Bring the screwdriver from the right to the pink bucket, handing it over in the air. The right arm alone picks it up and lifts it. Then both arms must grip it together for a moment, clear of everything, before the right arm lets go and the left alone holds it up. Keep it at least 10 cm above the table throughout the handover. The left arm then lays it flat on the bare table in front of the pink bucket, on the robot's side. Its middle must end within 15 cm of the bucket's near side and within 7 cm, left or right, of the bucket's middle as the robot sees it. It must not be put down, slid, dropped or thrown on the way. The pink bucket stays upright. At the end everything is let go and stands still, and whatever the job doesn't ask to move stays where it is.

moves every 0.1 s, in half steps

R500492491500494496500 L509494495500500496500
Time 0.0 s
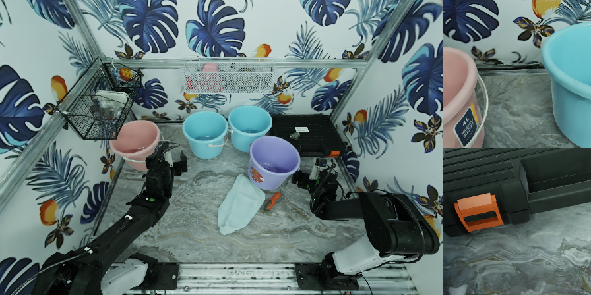C551 R599686365503541591598517489094 L453647363490521597599507509094

R502486481497488490500 L520488490499500489500
R498474465496476479500 L530480485498498483500
R496462457495468473500 L535468480500496478500
R485462445493460468500 L537452477503494471500
R475470434488454463500 L538446474503490467500
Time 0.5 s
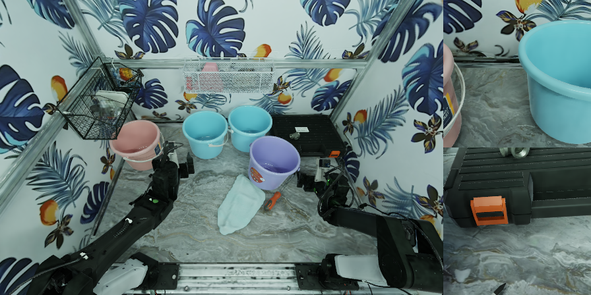C551 R599677358497540592600505501094 L461646359495524597600497506094

R465484426484452463500 L541448470502490463500
R458494421481452463500 L543452469499488462500
R450504420479452463500 L540456468499486462500
R447510417477452463500 L539458467499486462500
R442516417477454463500 L539458467499486462500
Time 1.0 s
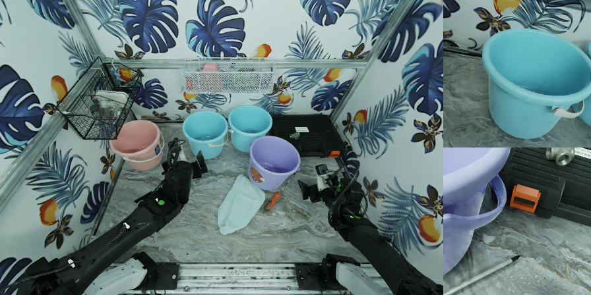C551 R593671345485546588595482526094 L474639353500526596597476506094

R441516418477454463500 L539458467499486462500
R434510423479452463500 L537460470497486463500
R437504429479454463500 L535468471497484463500
R438498435484456463500 L532476475495484464500
R444496439485458463500 L532482475495486464500
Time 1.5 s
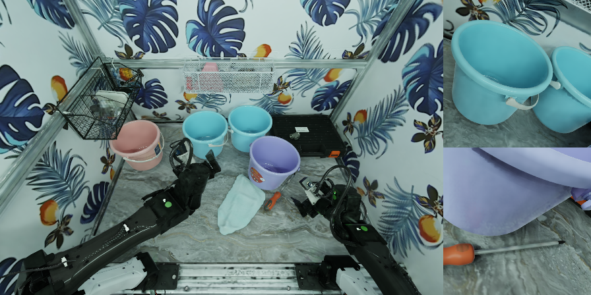C551 R580671331471558576577466554094 L485633347504528596589455509094

R451500444487460462500 L528480477496486466500
R457498450489462461500 L527478477496486466500
R461500459489464461500 L524478481498488465500
R463498463491464460500 L522480482497488463500
R468496472494466461500 L520480483497488463500
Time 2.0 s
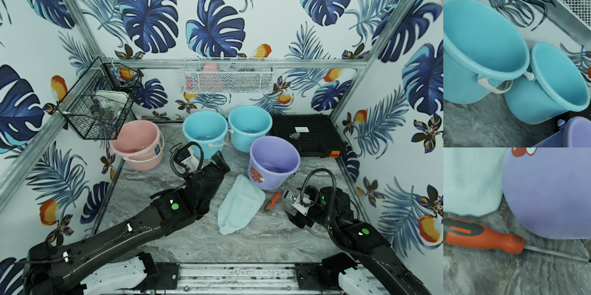C551 R569672321466569564550456575094 L493631343508529595576437513094

R469500475494466461500 L523480484497488463500
R472500480494466461500 L522480486498488465500
R474500484494464461500 L520482486498488465500
R474498489496464462500 L516484487498490465500
R475498490496462462500 L514482488498490465500
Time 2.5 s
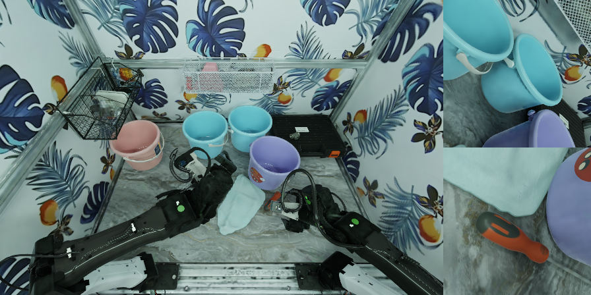C551 R562674317469580551519453586094 L499629339512530595560422517094

R477498494496462462500 L515482490498490465500
R479498497495460464500 L515480490498490465500
R480500501495460464500 L515482490498490465500
R480500501495458464500 L512484492497490463500
R482500500494458462500 L512484494499492462500
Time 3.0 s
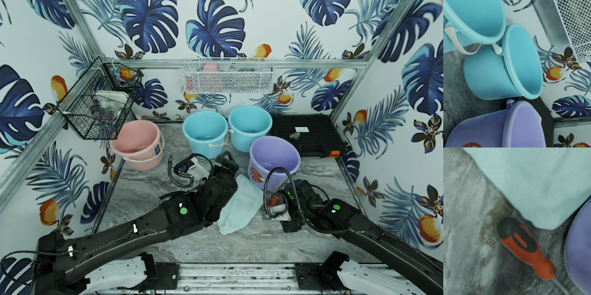C551 R558677316477589539487457589094 L504628337516529594542412520094

R484498504495456464500 L512482494499492462500
R489500505494456462500 L514482493499492462500
R493504504494456462500 L514484493499492462500
R495502503492456462500 L513484495501492462500
R496502504492456462500 L512486496501492462500
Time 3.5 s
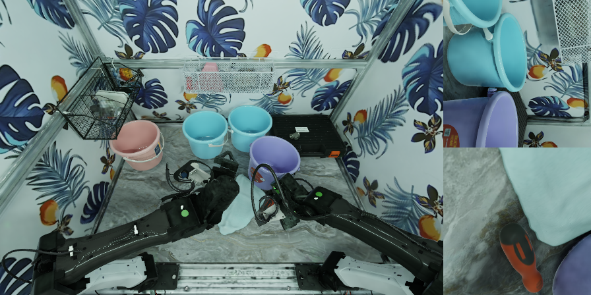C551 R555678318488594531456467584094 L507627335520527594522405523094

R498502505492456462500 L512488496500494464500
R502502504492454462500 L509494495499494467500
R504502500492460466500 L509496495498494474500
R505502502492466471500 L509498495500496478500
R506500499494476479500 L505498497499496485500
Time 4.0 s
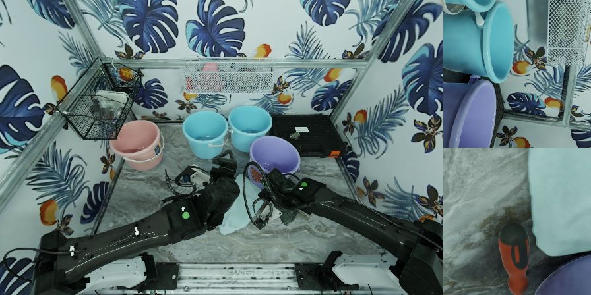C551 R554680320498597526434480572094 L509625335523524594504403524094

R507498496495486485500 L502500499500496491500
R505494493497490490500
R505494493496494493500
R504494494496494493500
R504494494497496495500
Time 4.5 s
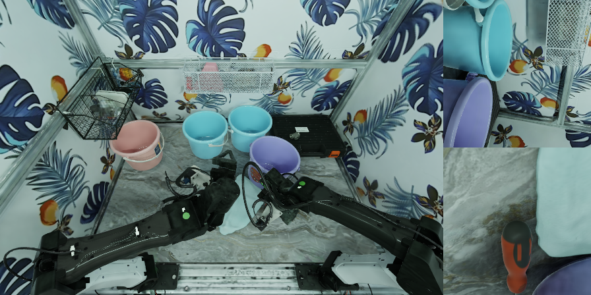C551 R555679320501597525430482570094 L509625334523524594501403524094

R502496495497496495500
R503500496
R503500496
hold
hold
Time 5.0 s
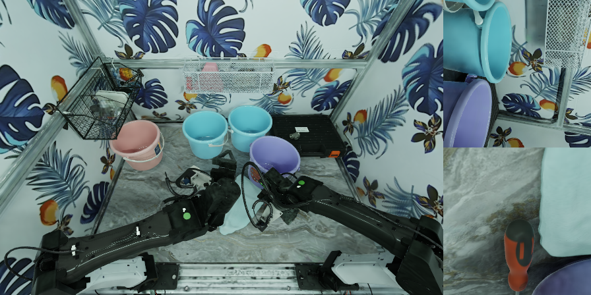C551 R555679320502597524429484569094 L509625334522523595501403524094

hold
hold
hold
R509522518505502506463
R521546532510502511463
R521548528507502510480
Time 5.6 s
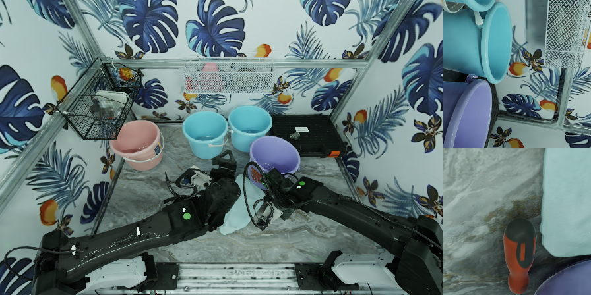C551 R558683322502597525430483569058 L509625334522524595501403524094

R513558529511500512500
R492562533514498518500
R489560528511498517500
R488558524508498512500
R481552525508498512500
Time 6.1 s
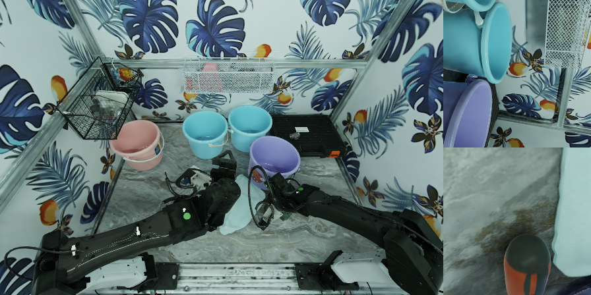C551 R558693326498595530431477568058 L509625334522524595501403524094

R483548520505498509500
R488544511502500508500
R489534510502500508500
R492530506501500506500
R496528502500500504460
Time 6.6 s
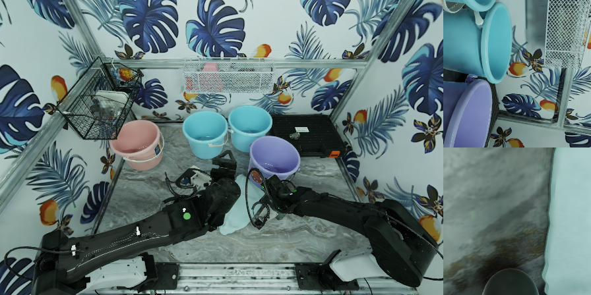C551 R556699329496595532430474567049 L509625334522524595501403524094

R499528498498500505460
R502522495497500504461
R503520492497500504470
R504520491496500502470
R506520490496500502470
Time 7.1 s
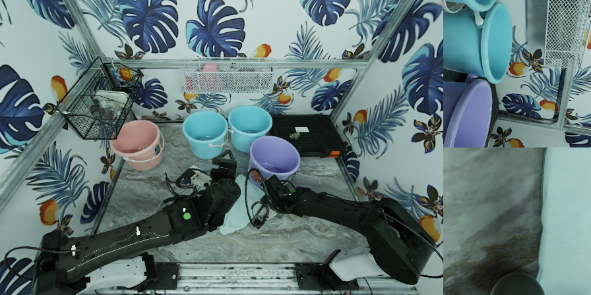C551 R555700329495594533431473567032 L509625334522524595501403524094

R505520488
R507514487
R510506484
R512494480494500501490
R515484477493500499490
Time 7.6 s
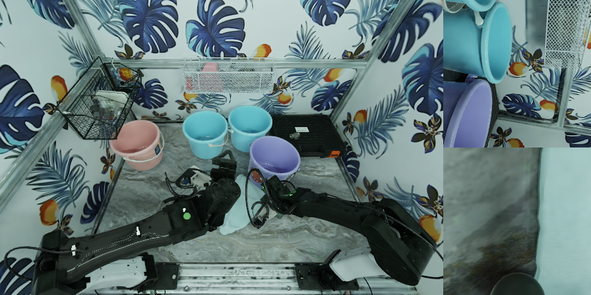C551 R555700329494594534431472566032 L509625334522524595501403524094

R518468473493500499490
R519454475
R515438481499504503490
R513428487503504505490
R510420493505516513490
